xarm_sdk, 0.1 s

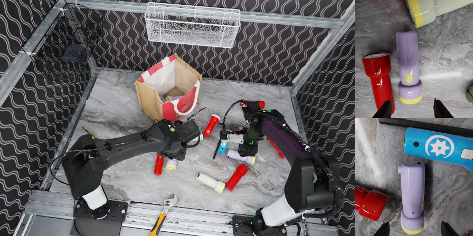R 288 -241 91, -1 0 -100, 98 -18 -1, 57. L 229 50 105, 19 -3 -98, -10 -100 1, 47. Camera -85 20 884, 53 4 -85, 11 -99 2
right.set_servo_cartesian([288.1, -241.4, 90.5, -179.7, 0.2, 79.9])
right.set_gripper_position(522)
left.set_servo_cartesian([228.9, 49.5, 104.9, 179.4, -11.3, -5.5])
left.set_gripper_position(432)

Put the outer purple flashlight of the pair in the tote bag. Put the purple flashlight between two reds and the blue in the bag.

right.set_servo_cartesian([287.9, -241.1, 90.5, -179.6, 0.1, 79.9])
right.set_gripper_position(529)
left.set_servo_cartesian([227.9, 54.8, 97.2, 180.5, -13.3, -3.7])
left.set_gripper_position(433)
